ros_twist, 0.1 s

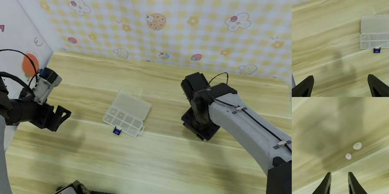R 254 -104 47, -3 -2 -100, -61 -79 3, 30. L 250 329 169, 43 -19 -88, -39 -92 1, 91. Camera 61 10 723, 40 9 -91, 11 -99 -5

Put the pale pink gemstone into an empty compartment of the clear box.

right_twist: {linear: {x: -0.015, y: -0.053, z: -0.040}, angular: {x: -0.01, y: 0.01, z: -0.04}}
right_gripper: {position: 0.033}
left_twist: {linear: {x: 0.000, y: 0.000, z: 0.000}, angular: {x: 0.00, y: 0.00, z: 0.00}}
left_gripper: {position: 0.092}
